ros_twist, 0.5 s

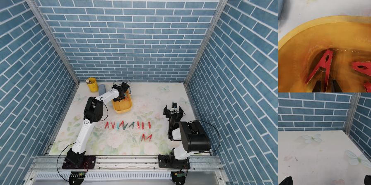R 359 -341 128, 97 -22 -13, -20 -97 11, 92. L 520 132 21, 43 34 -84, 42 -89 -14, 15. Camera -127 -67 879, 64 -1 -77, 0 -100 1

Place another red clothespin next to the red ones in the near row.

right_twist: {linear: {x: 0.000, y: 0.000, z: 0.000}, angular: {x: 0.00, y: 0.00, z: 0.00}}
right_gripper: {position: 0.092}
left_twist: {linear: {x: -0.006, y: 0.000, z: -0.018}, angular: {x: 0.01, y: 0.04, z: 0.00}}
left_gripper: {position: 0.016}
